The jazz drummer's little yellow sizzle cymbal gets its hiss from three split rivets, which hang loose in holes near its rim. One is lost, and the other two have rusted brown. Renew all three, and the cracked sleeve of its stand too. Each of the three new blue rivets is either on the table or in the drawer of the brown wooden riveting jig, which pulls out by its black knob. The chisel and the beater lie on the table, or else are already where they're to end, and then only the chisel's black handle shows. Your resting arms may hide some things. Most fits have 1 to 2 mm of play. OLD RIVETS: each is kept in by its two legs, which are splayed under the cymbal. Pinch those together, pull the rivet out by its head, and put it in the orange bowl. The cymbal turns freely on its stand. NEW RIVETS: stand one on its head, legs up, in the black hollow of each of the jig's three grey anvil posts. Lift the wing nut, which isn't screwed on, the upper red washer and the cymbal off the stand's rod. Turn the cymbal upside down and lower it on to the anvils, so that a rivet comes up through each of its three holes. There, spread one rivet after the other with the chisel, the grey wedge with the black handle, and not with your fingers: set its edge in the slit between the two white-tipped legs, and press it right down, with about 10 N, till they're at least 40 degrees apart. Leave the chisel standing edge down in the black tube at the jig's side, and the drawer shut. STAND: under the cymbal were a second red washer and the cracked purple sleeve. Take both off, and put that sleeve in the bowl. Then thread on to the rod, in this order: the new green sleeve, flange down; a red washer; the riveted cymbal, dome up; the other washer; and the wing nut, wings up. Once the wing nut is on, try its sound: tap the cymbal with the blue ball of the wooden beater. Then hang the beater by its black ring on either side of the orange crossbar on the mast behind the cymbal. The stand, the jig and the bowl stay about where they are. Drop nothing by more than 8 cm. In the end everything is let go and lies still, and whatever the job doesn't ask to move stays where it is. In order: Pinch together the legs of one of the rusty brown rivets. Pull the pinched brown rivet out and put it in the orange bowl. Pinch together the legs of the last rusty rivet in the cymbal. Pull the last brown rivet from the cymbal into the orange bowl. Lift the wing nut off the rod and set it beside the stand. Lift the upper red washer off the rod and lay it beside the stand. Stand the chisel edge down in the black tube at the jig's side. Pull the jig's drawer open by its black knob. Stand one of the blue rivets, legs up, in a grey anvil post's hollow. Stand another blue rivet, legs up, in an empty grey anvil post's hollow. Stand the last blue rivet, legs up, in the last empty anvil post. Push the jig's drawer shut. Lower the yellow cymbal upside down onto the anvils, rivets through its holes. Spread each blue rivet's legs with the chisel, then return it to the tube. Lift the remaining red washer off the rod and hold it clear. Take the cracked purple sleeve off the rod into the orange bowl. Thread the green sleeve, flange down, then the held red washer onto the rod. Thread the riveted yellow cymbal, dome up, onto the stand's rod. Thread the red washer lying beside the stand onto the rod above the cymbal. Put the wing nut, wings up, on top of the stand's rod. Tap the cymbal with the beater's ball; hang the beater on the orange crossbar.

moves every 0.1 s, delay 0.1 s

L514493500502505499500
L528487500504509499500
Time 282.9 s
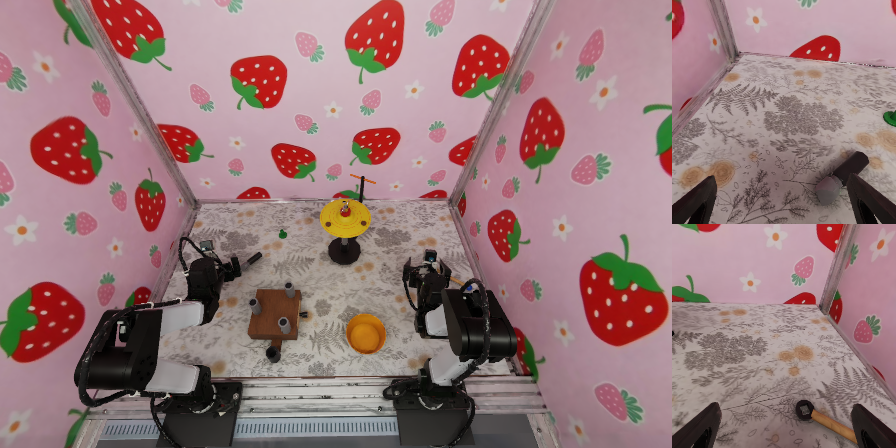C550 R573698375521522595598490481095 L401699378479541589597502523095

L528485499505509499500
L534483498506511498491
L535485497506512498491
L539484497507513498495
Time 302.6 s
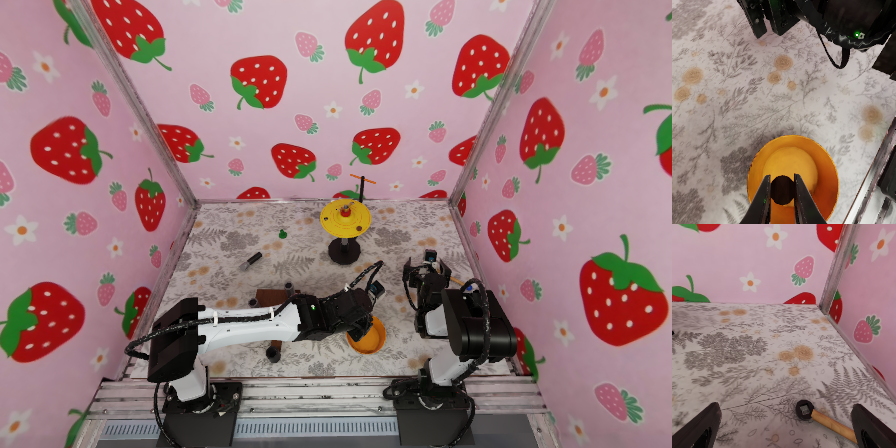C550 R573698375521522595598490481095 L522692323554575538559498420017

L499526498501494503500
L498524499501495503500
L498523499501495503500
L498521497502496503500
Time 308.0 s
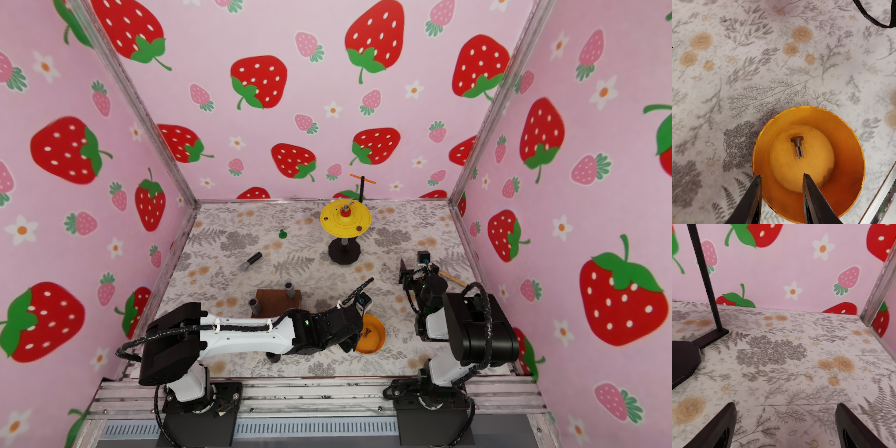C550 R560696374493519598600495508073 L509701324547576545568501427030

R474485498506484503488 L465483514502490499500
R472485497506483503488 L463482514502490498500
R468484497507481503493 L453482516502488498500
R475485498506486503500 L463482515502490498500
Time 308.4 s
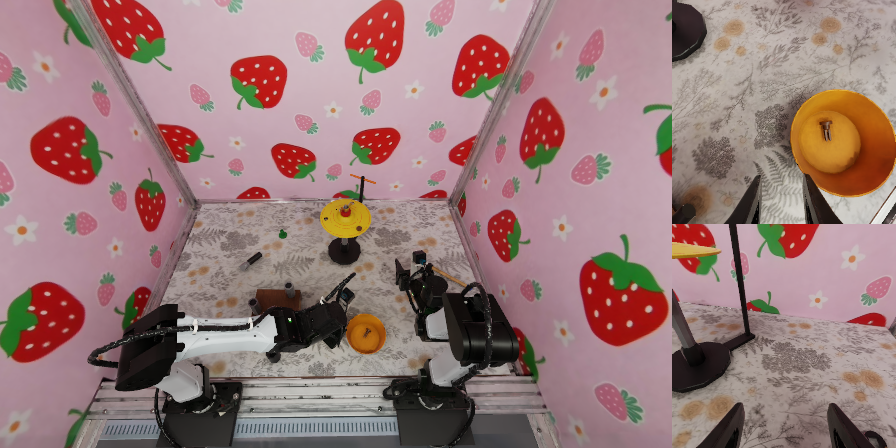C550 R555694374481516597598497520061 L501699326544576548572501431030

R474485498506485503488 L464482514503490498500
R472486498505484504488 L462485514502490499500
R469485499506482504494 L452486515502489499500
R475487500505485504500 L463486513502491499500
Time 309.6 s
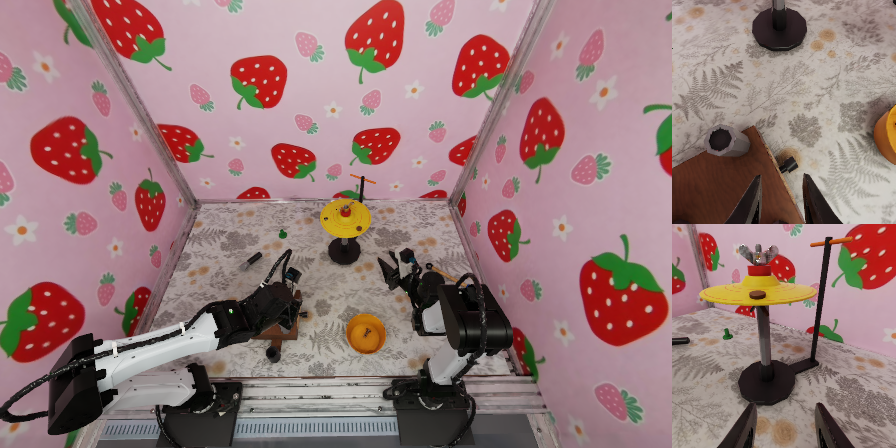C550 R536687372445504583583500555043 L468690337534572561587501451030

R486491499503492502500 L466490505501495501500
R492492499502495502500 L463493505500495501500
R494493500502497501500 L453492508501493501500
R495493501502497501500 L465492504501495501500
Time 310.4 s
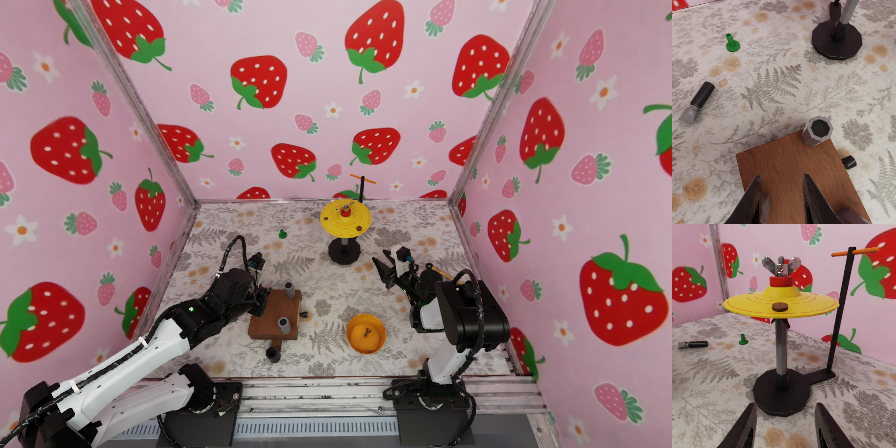C550 R532685372438501578578501562043 L443685345523569568594501467030

L471493501500498500500
L468494502500498500500
L459491505500495500500
L472492502
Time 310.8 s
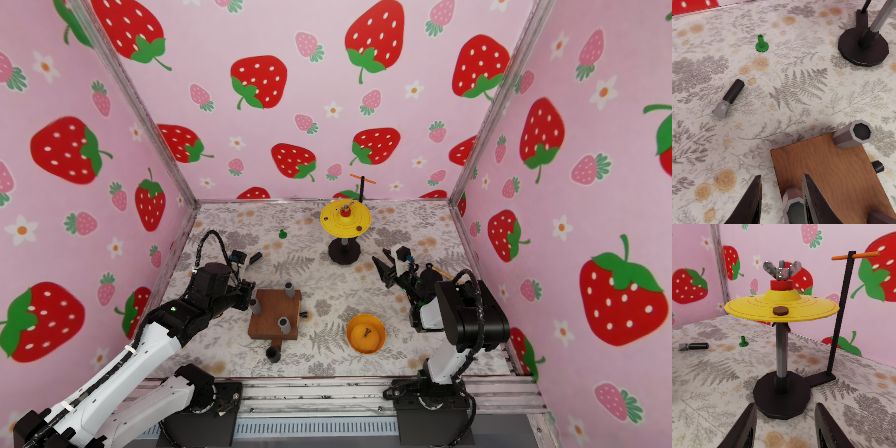C550 R532685372438500578578500562043 L433683347519569570596501473030

L475491501501499500500
L472487503502499499500
L462483507503496499500
L474482505503498499500
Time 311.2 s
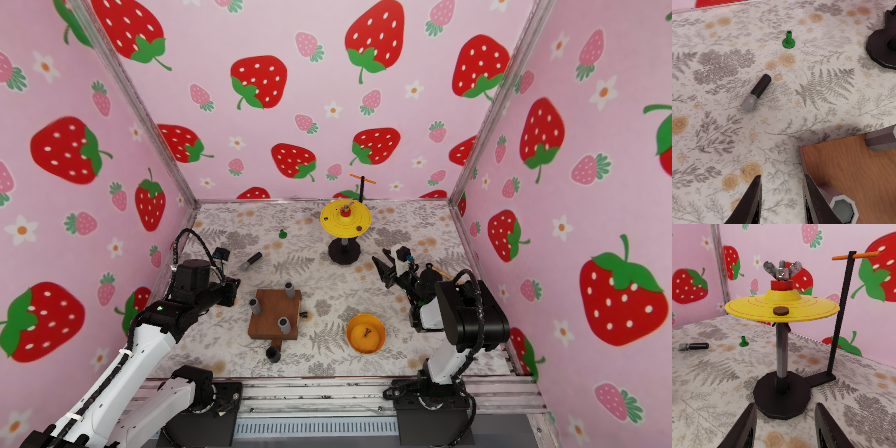C550 R532685372438500578578500562043 L419684349512570570598501482030

L478479506504500499500
L476478508505500499500
L469478509505497499500
L475480507504498499500
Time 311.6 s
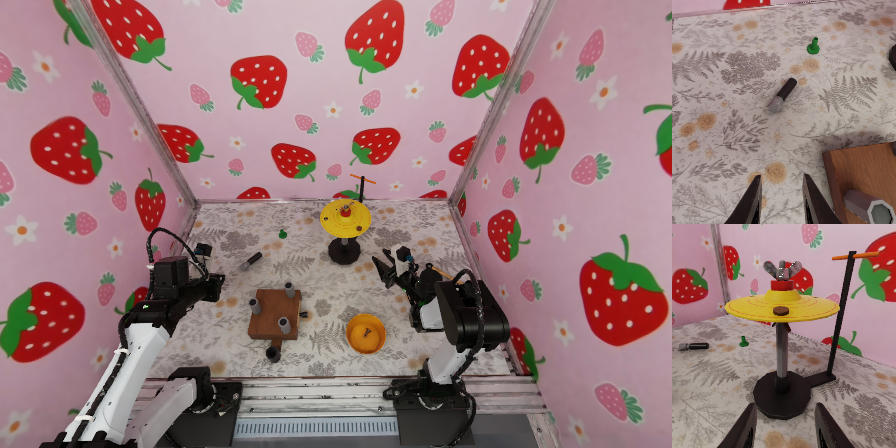C550 R532685372438500578578500562043 L411681351509569572599501486030

L483480506505500499500
L486480505505501500500
L488480505505500500500
L490479505505500500500
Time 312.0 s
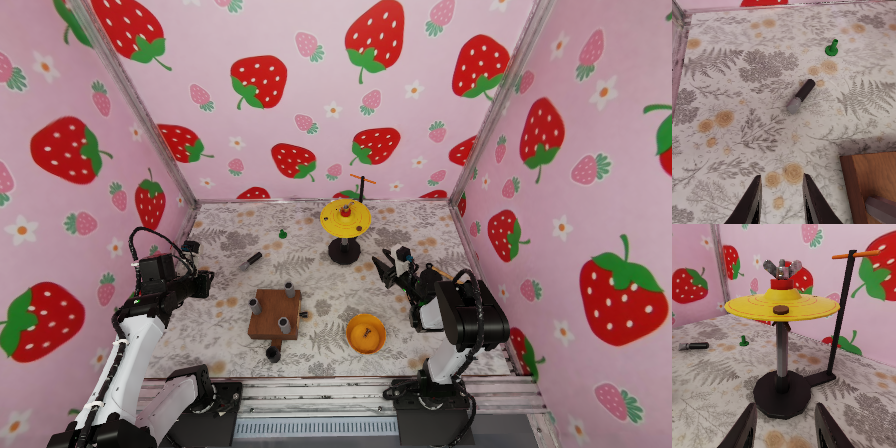C550 R532685372438500578578501562043 L403681353507569572600500490030

L491481505505500500500
L491482504505500500500
L492482504504500500500
L492481504505500500500
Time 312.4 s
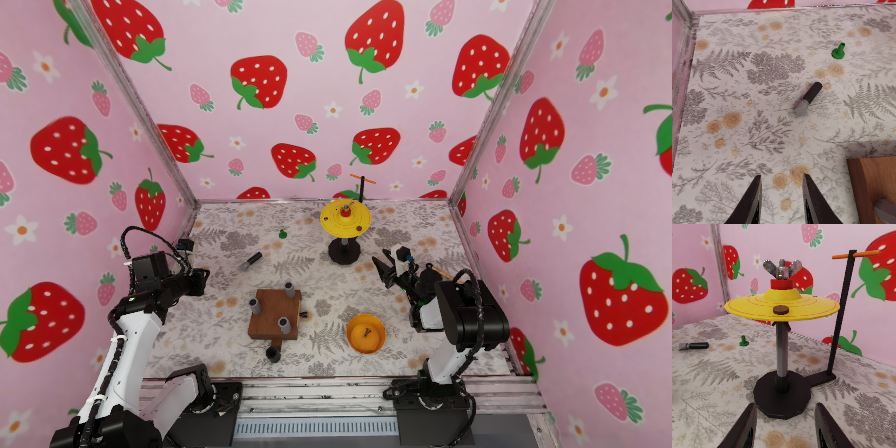C550 R532685372438500578578501562043 L400680354506569572600500492030

L492480504505500500500
L495482503505500500500
L498483503505501500500
L500483502505501500500
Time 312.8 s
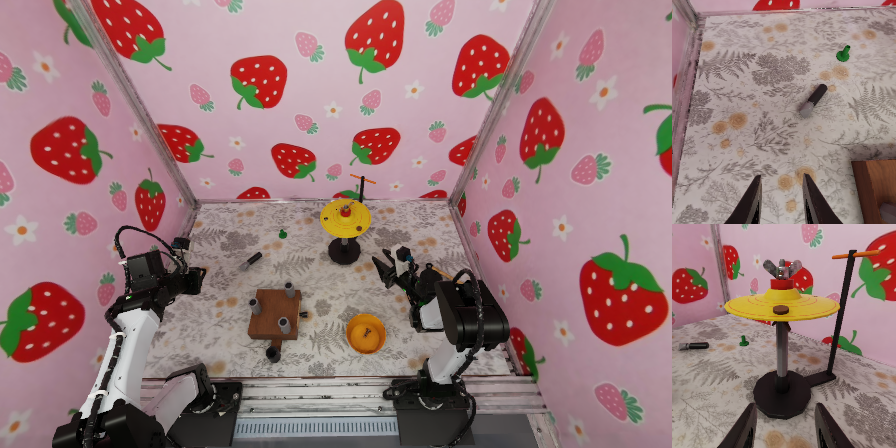C550 R532685372438500578578501562043 L398679354505569572600500493030

L500483502505501500500
L499483502504500500500
L499483502504500500500
L499485502504500500500
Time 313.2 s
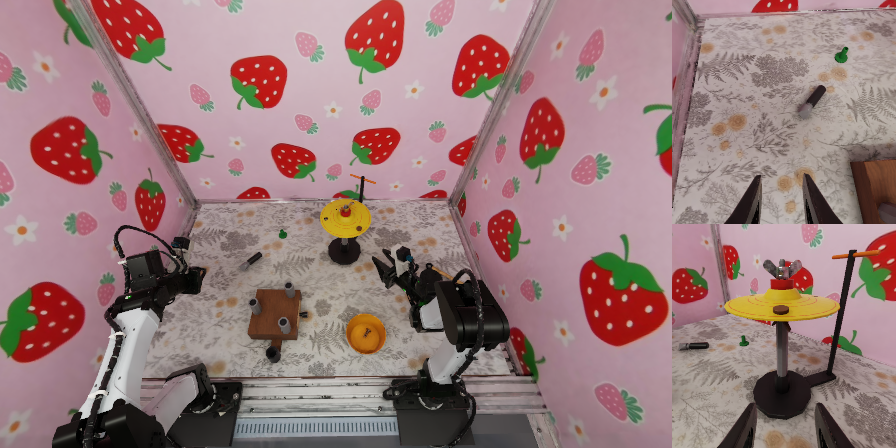C550 R532685372438500578578501562043 L398677355506568573600500492030

L500491500
L501497498
hold
hold
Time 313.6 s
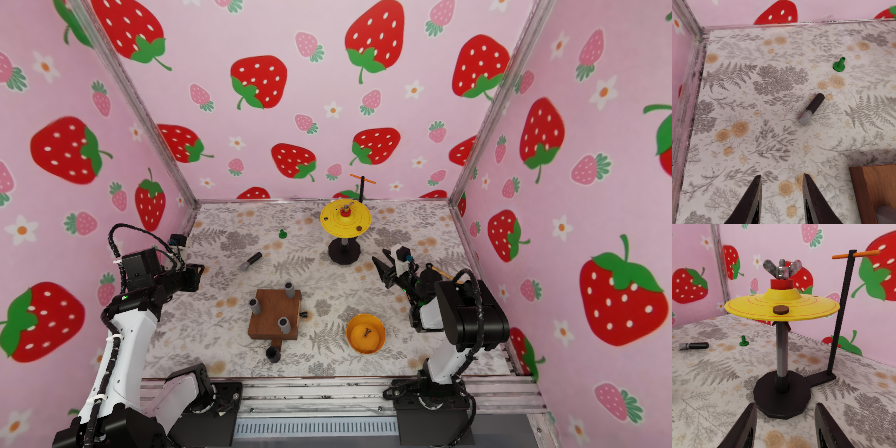C550 R532685372438500578578501562043 L398675355506566575600500492030

hold
hold
hold
R495498502501505500500
R491495505501511501500
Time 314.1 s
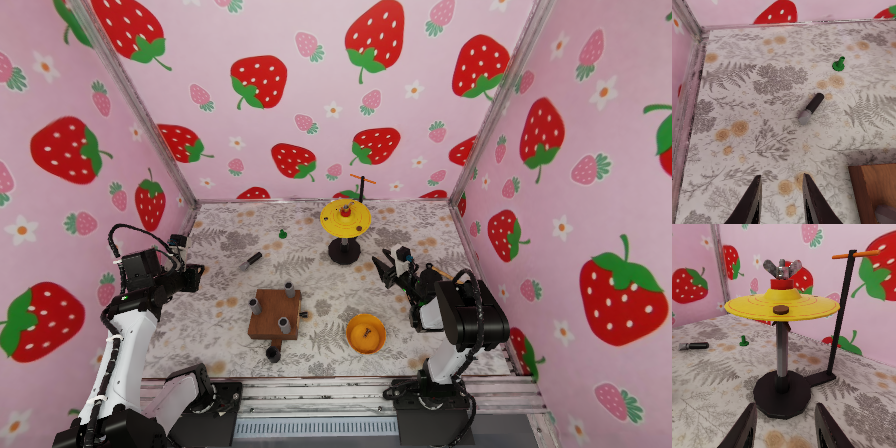C550 R531685372438500578578501562043 L398675355506566575600500492030

R487493508502518501500
R490491511502524502500
R495489514503529502500
R500488517503532502500
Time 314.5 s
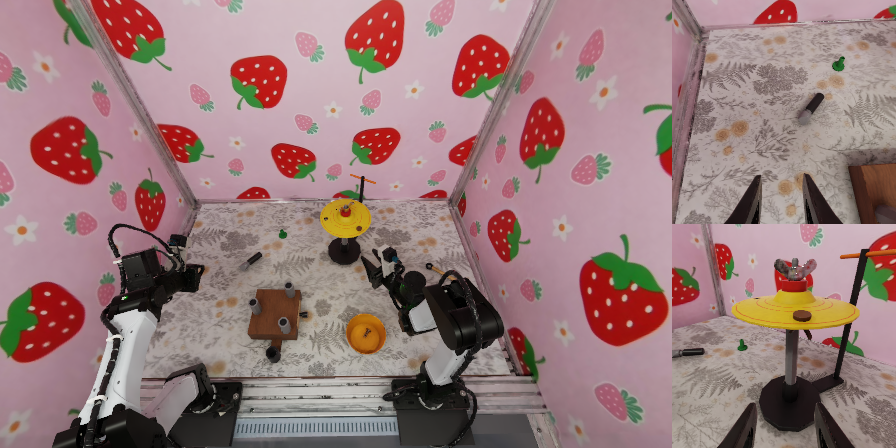C550 R522685373445500583583500555043 L398675355506566575600500492030

R502486519503534502500
R503489519502535502500
R505496519500534501500
R508501520499533500500
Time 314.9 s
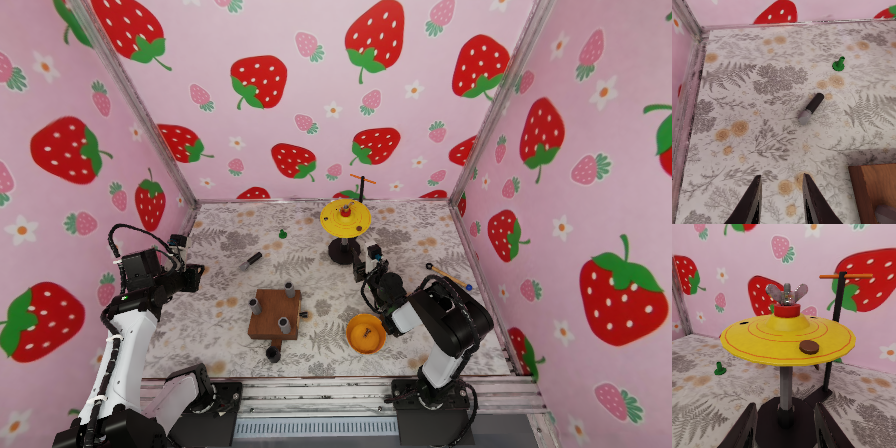C550 R516679376466494594594501534043 L398675355506566575600500492030

R513503523498526499500
R514503523498519498500
R514504520498512498500
R510505514498508497500
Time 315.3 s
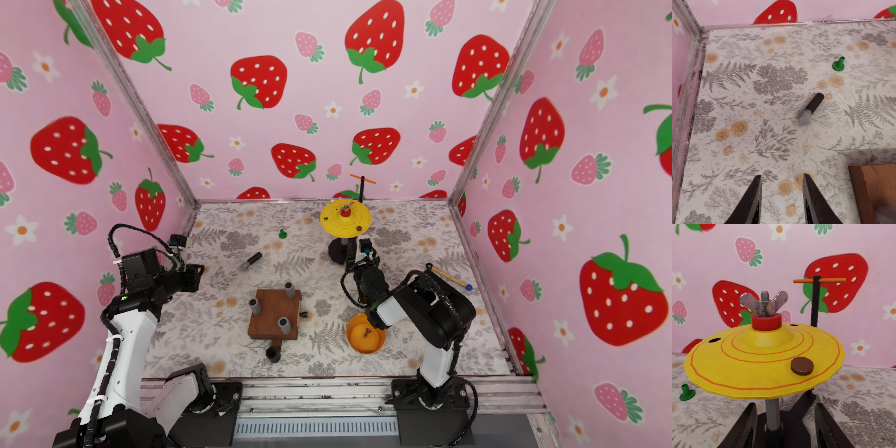C550 R515678383486493599599503514043 L398675355506566575600500492030

R508506512498505497500
R508506512498504497500
R507505513498503497500
R506504513498503497500
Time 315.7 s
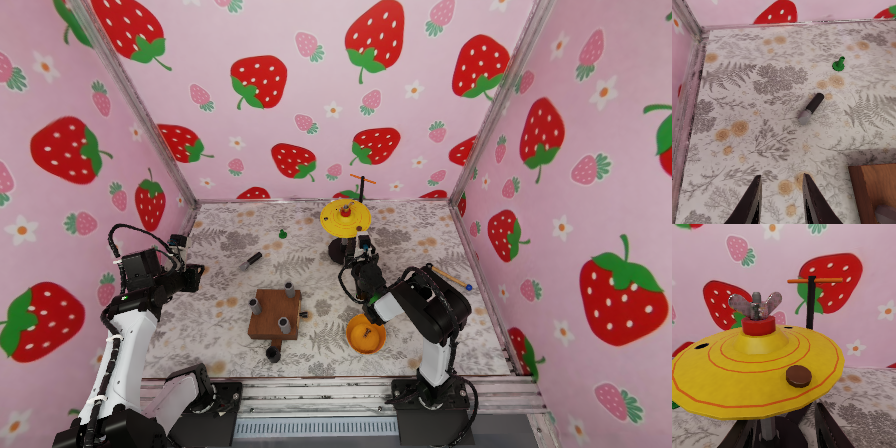C550 R516678386490493599599503510043 L398675355506566575600500492030

R505504512498502497500
R505504512498502497500
R505504510498502497500
R504504507498501498500
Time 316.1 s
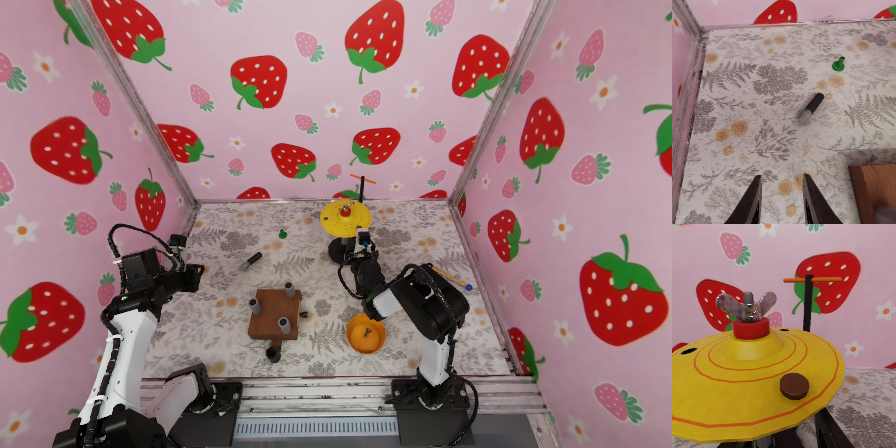C550 R516678389492493599600502509043 L398675355506566575600500492030

R504503504
R504503504
R505503504
R505502503499501498460
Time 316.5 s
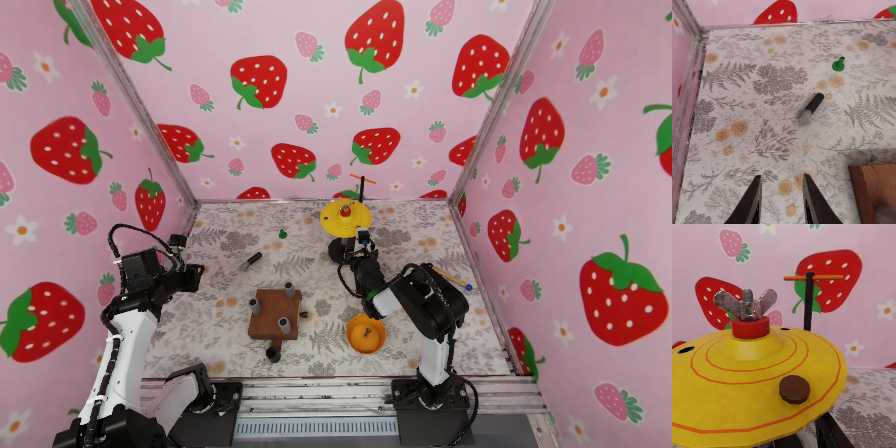C550 R516679389491494599600502509043 L398675355506566575600500492030

R504502503499501499460
R502501502500501499479
R500500501500500499494
R500501500500500499494
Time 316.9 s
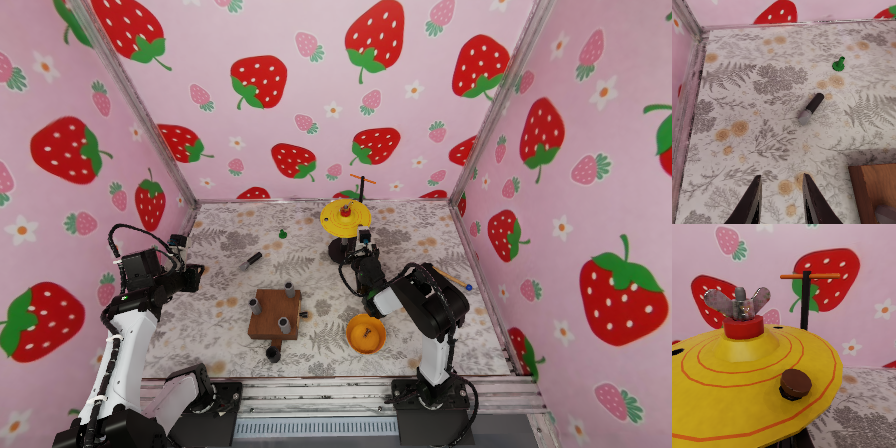C550 R517679390492495600600501508007 L398675355506566575600500492030

R500501500500500499494
hold
hold
hold
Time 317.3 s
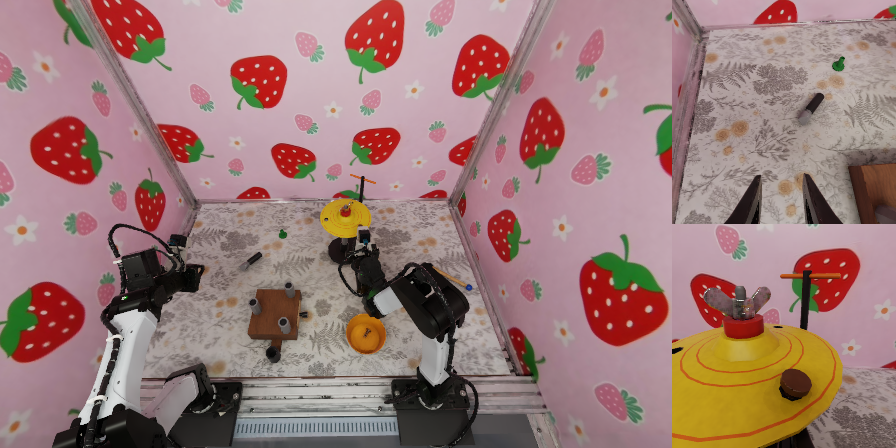C550 R517679390492495600600500508007 L398675355506566575600500492030

hold
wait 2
R500499500500500501524
R500499500500500501524
R500499500500500501518
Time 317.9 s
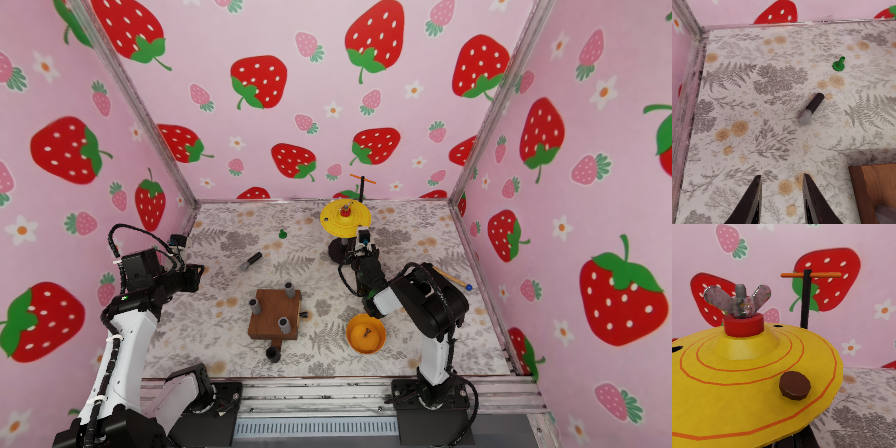C550 R517680390492495600600500508021 L398675355506566575600500492030

hold
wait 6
R501500484
R502501469
R503501471
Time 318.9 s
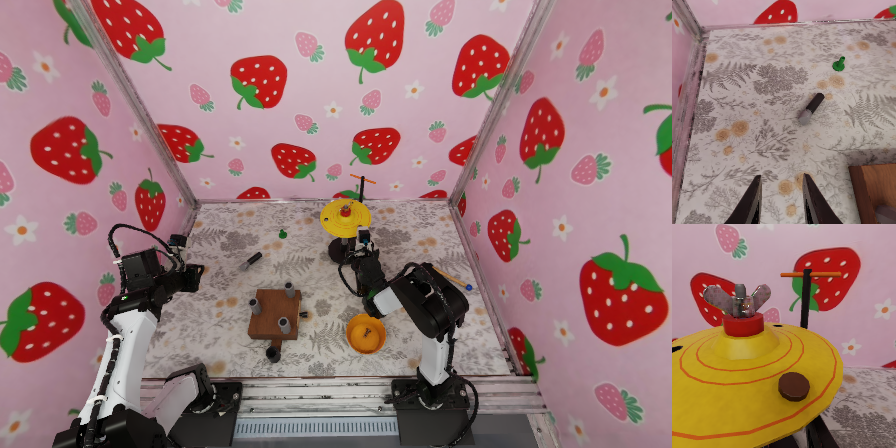C550 R517681389492496600600500508030 L398675355506566575600500492030

R506489470498496500500
R512480472496492499500
R514478472491487497500
R511484476486483495500
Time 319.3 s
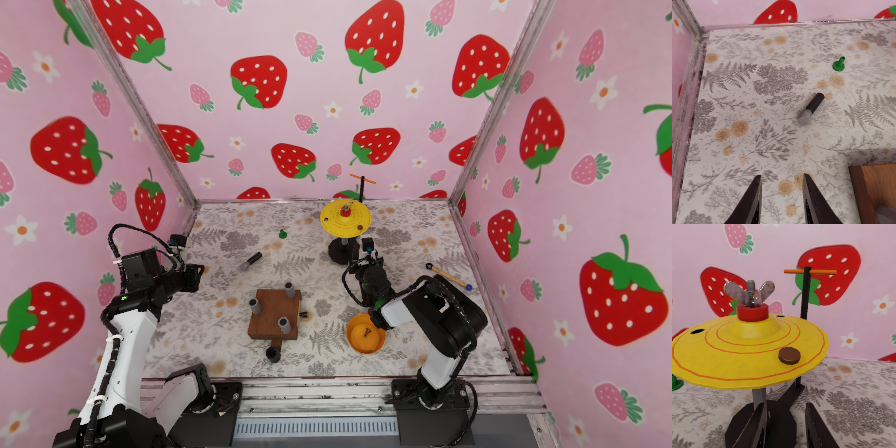C550 R519677380488499599599499512030 L398675355506566575600500492030

R505498486481480491500
R499512490476478488500
R492515499474476488500
R488511502475475488500
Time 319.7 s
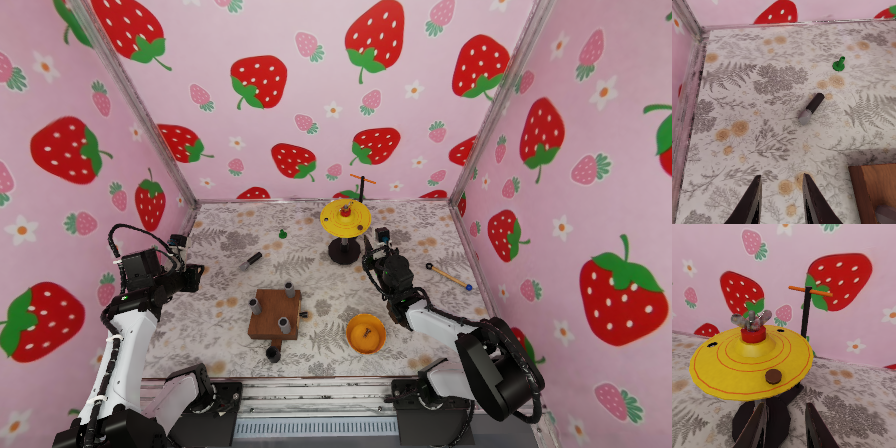C550 R524667378472512595596498529030 L398675355506566575600500492030

R486508506477475489500
R485507505479477490500
R485509505482480491500
R486514503484483492500
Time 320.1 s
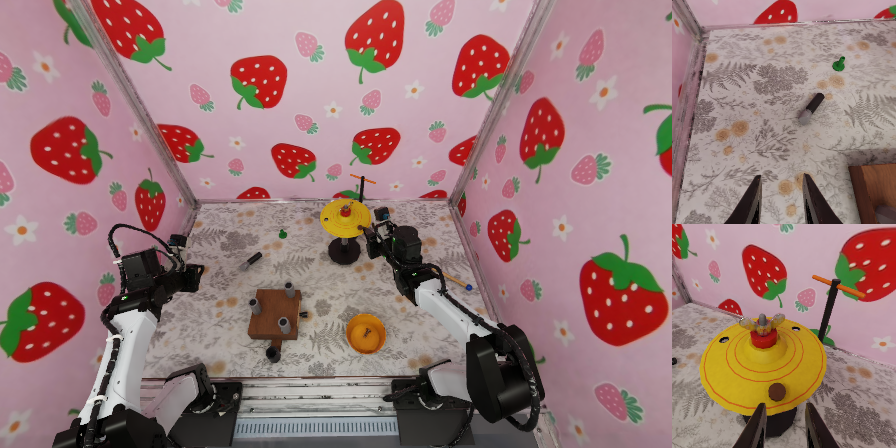C550 R522663384456530585588498547030 L398675355506566575600500492030

R489515501488486493500
R491511500491489495500
R493506501494491496500
R494502503496493497500
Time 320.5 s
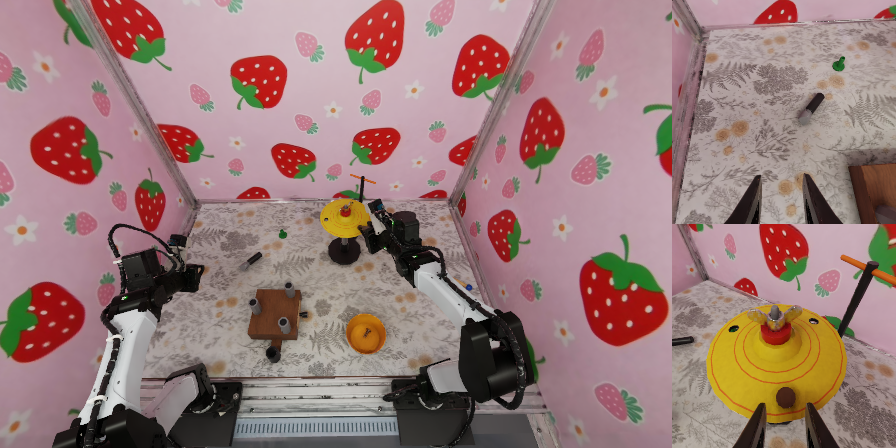C550 R520666386449541576583501555030 L398675355506566575600500492030

R495499505497493497500
R495499505497494497500
R496500503498495497500
R497501500499496497500
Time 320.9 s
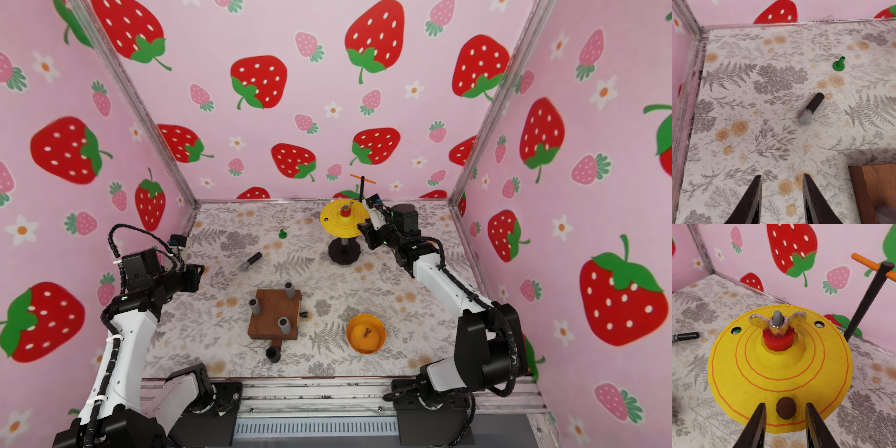C550 R519665388447544573581501558030 L398675355506566575600500492030

R498503498499497498500
R499502499500497498500
hold
hold
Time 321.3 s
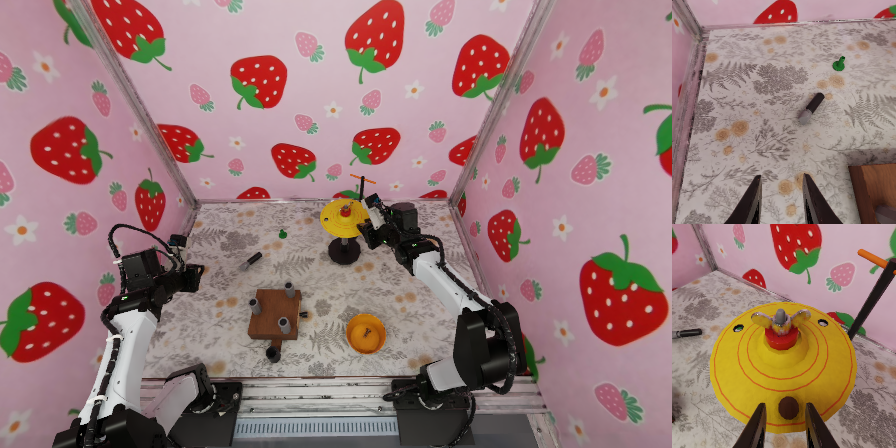C550 R519666388446545571580502560030 L398675355506566575600500492030

hold
hold
hold
hold
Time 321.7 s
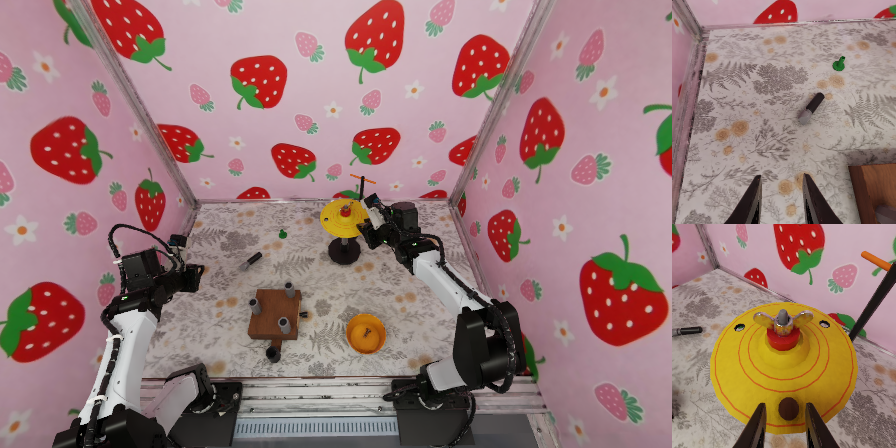C550 R518666388445545570579500561030 L398675355506566575600500492030

hold
R499503505
R498506509501500501500
R498507512502500502500
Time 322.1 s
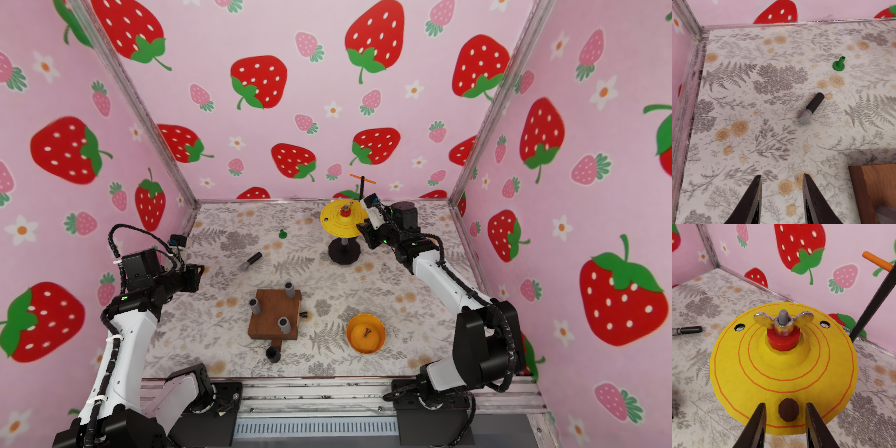C550 R518667388445546570579500561030 L398675355506566575600500492030

R499507508
R499504505502501502500
R499505501
R499510499
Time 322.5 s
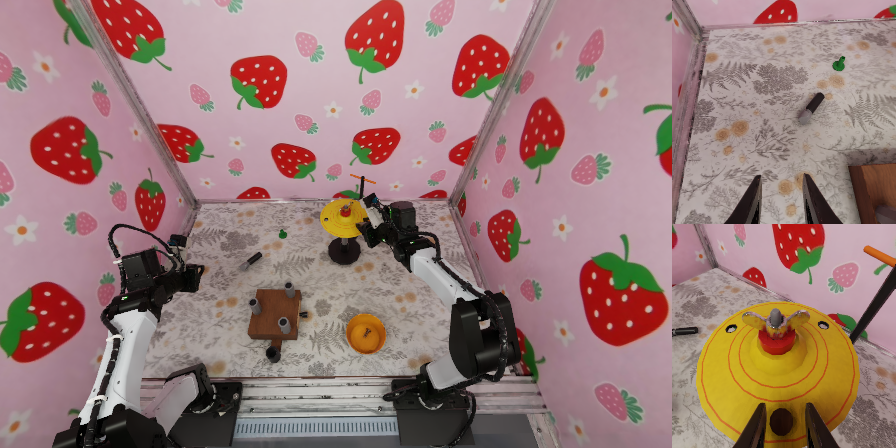C550 R518668391445545571579500561030 L398675355506566575600500492030

R500515498499500500500
R500516497
R500513497
R500510497
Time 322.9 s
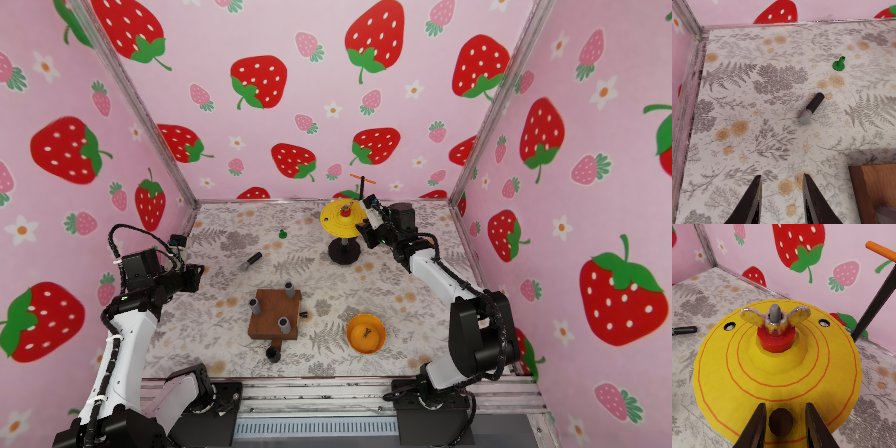C550 R518670391445545570579500561030 L398675355506566575600500492030

R500508498
R500508498
R500508498499500501495
R500508498499500501495
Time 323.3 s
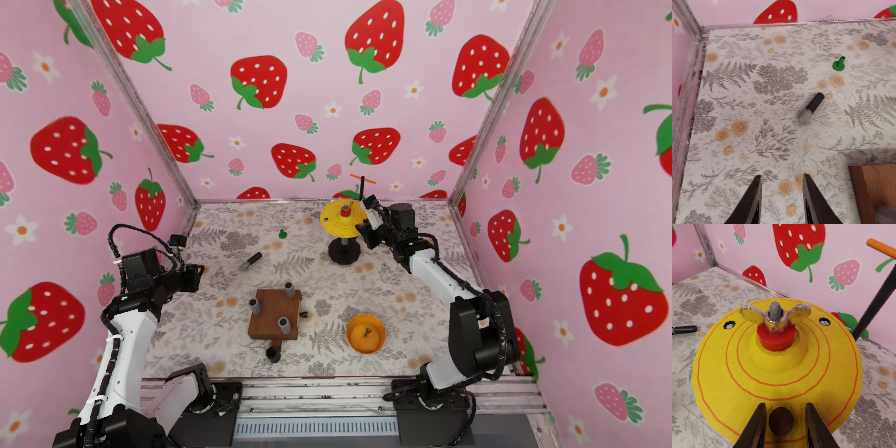C550 R518670391445545570579500562029 L398675355506566575600500492030

R500507498499501501495
R500503499499501500495
R500501500500501500495
R500501500499501500495
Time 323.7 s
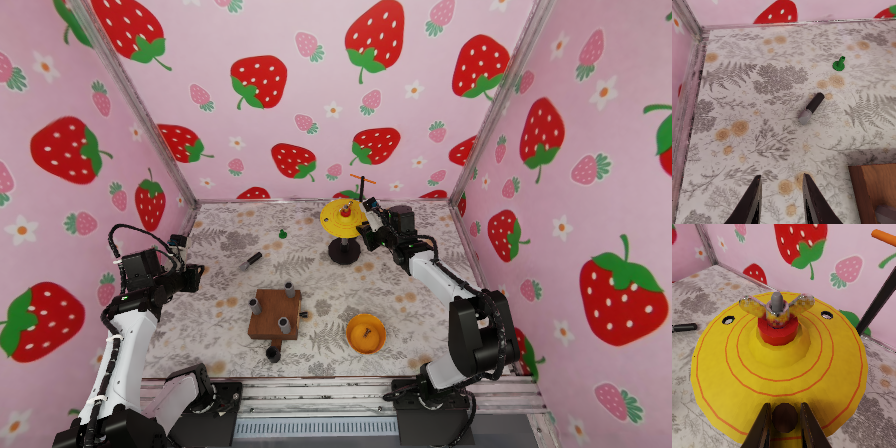C550 R518672390445545570579500562022 L398675355506566575600500492030

R500500500499501500495
R500501500499501500495
R500501500499501500495
R501501500500501500495
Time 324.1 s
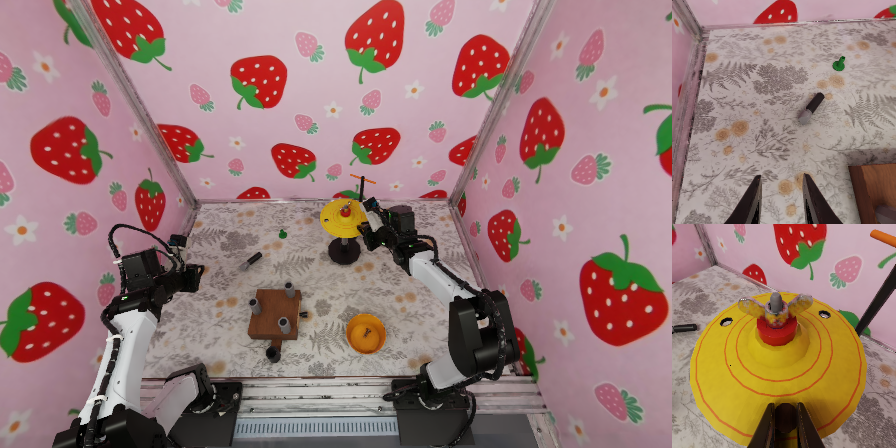C550 R518672390445545570579501561017 L398675355506566575600500492030

R501501500500500500495
R500501500500500500508
R500501499
hold
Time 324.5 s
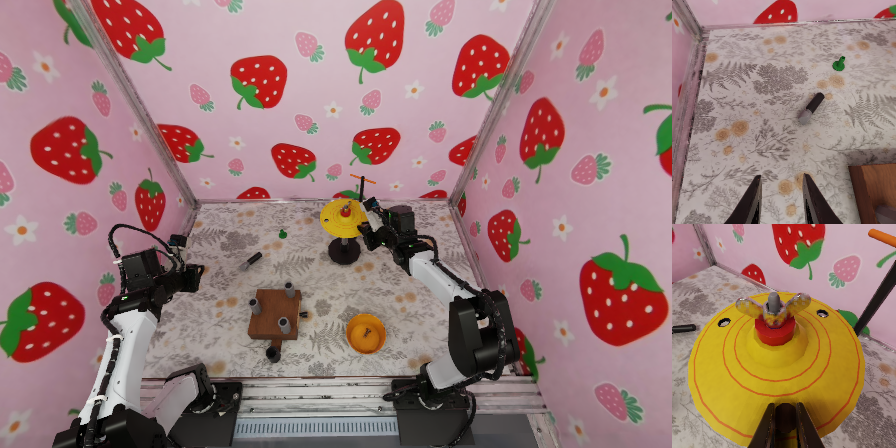C550 R518672390445545571579501561017 L398675355506566575600500492030

hold
hold
hold
R500495497498500499506
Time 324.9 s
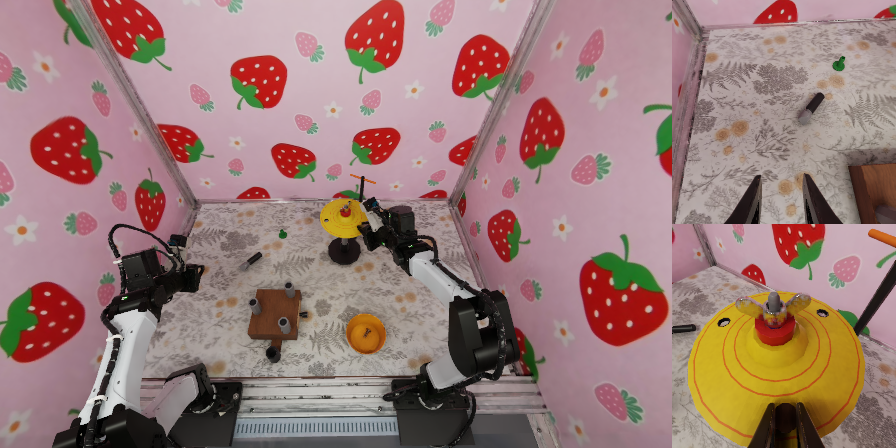C550 R518672390445545571579501561017 L398675355506566575600500492030

R501490495496500499500
R501478497498500499500
R502466499500500500500
R501468499
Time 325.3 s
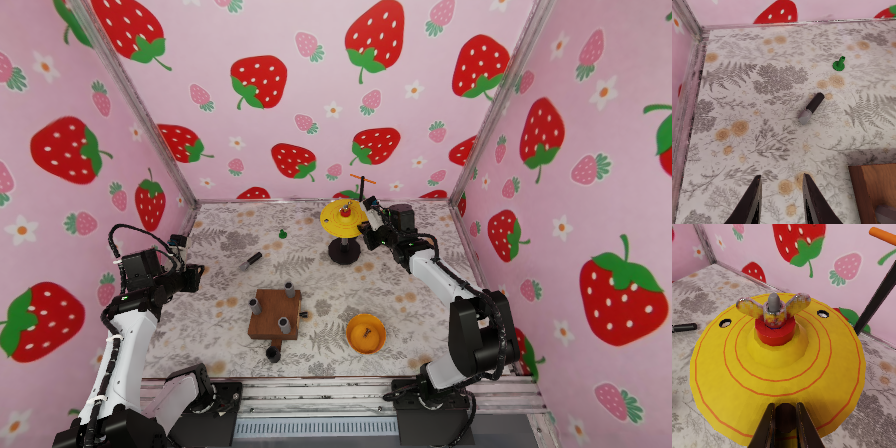C550 R518671390446547569579502561017 L398675355506566575600500492030

R501472499
R500479498503500501500
R500480498503500501500
R499479499504500501500
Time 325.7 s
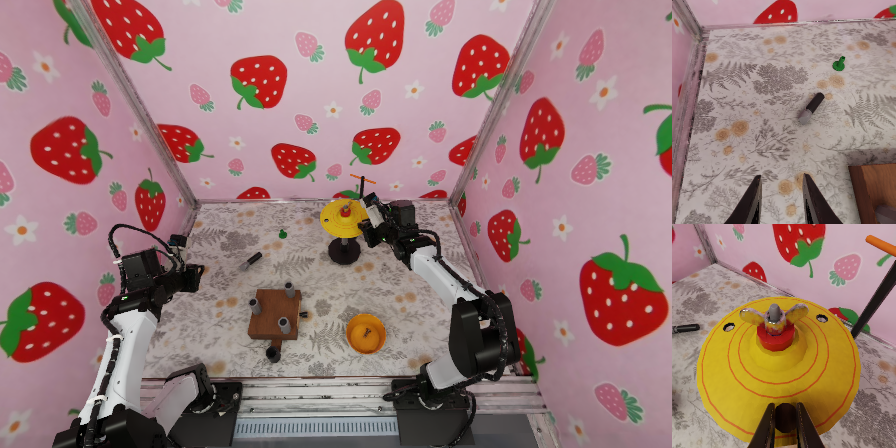C550 R518669390446548569579502561017 L398675355506566575600500492030

R500479500504500501500
R500479501504500501500
R500484501504500501500
R500494500
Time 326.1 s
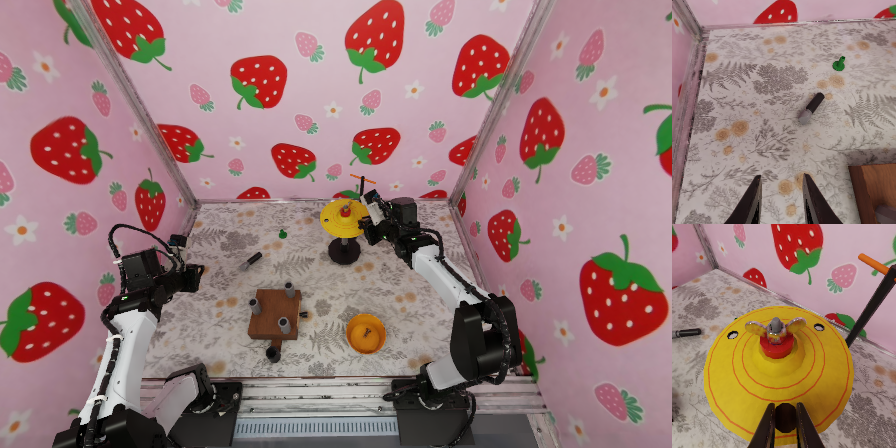C550 R518664390446546570579501561017 L398675355506566575600500492030

hold
R500504500
R499504500
R499504500
R500504500
R500504500
R500504500
R500504500
R500504500
R500503500
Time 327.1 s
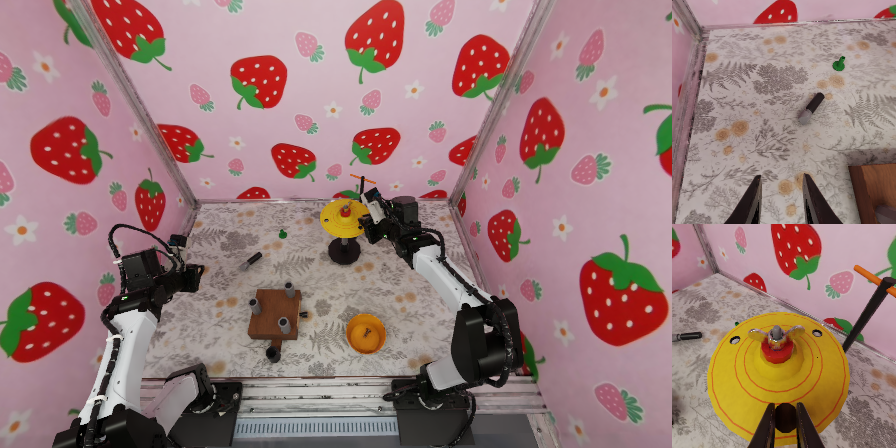C550 R518663390445545571579501561017 L398675355506566575600500492030

hold
hold
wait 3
R499500485497501498500
R499497470495502497500
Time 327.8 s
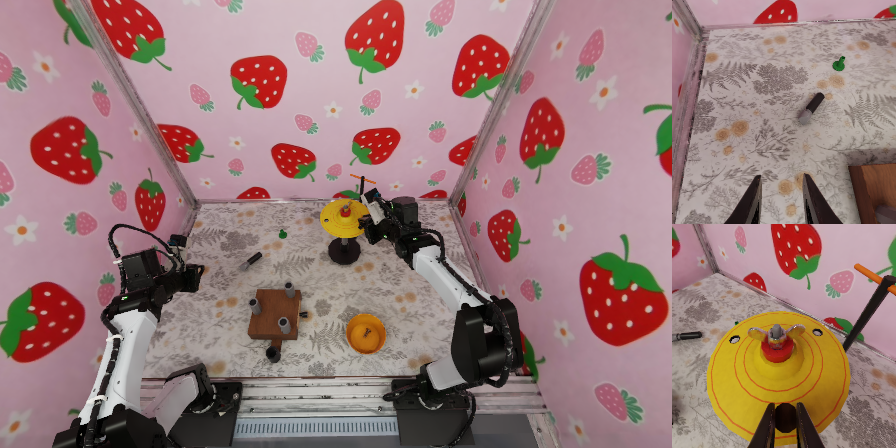C550 R518663390446545571579501561017 L398675355506566575600500492030

R500496471495502497500
R500499464495502497500
R503508462493504496500
R503519457491504495500
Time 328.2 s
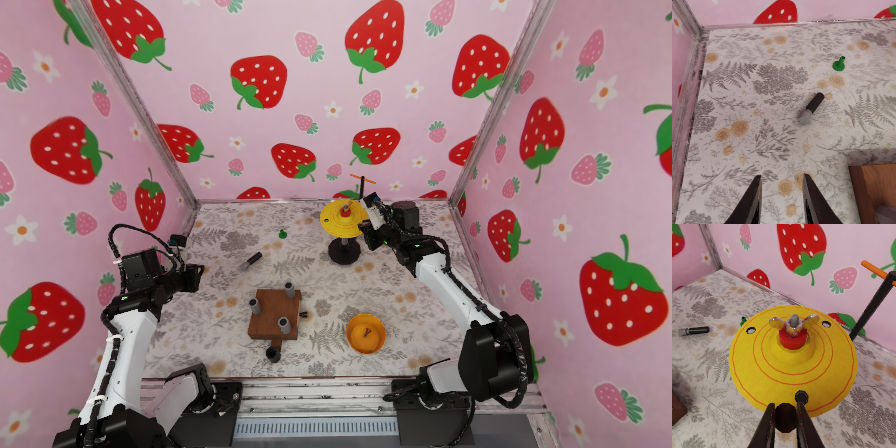C550 R518662380448548570580500560017 L398675355506566575600500492030

R504521455490505495500
R505521456491505495500
R506522458492505495500
R506524459492506495500
